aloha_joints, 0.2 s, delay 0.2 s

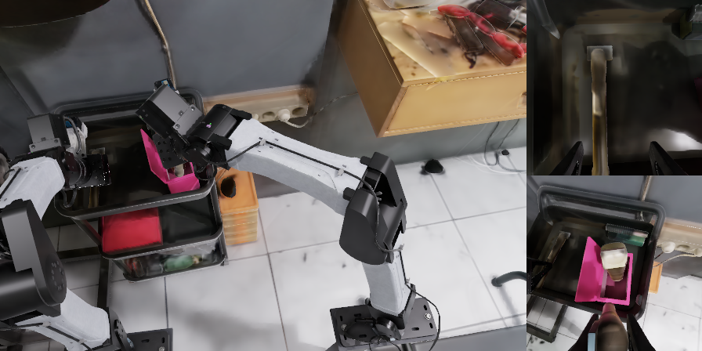R joints 54 114 108 -46 19 27, 353 117 223, 61 28 -74, 35 -93 -6, 27. L joints 11 92 58 -26 6 6, 382 329 91, 49 0 -87, 5 -100 3, 61. Camera -121 18 848, 52 -8 -85, -12 -99 2
[0.199, 1.612, 1.009, -0.458, 0.101, 0.110, 0.64, 0.935, 1.986, 1.880, -0.800, 0.333, 0.477, 0.29]

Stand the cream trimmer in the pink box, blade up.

[0.219, 1.721, 1.078, -0.508, 0.063, 0.121, 0.65, 0.964, 2.077, 1.961, -0.762, 0.490, 0.533, 0.00]
